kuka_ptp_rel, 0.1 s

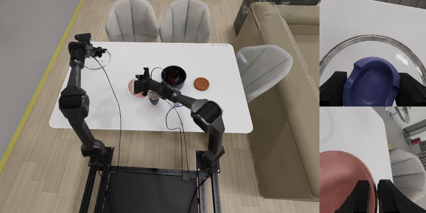R joints 45 107 -75 -11 -5 -51, 389 106 206, 63 67 -39, 58 -8 81, 7. L joints 9 108 -108 1 55 -3, 507 359 265, 64 10 -76, 16 -99 0, 52. Camera -193 -46 955, 48 3 -88, 4 -100 -1

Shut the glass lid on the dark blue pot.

R: PTP_REL {A1 0.16, A2 1.24, A3 -1.58, A4 1.89, A5 1.16, A6 1.82}
R: GRIP(0.4)
L: GRIP(11.1)
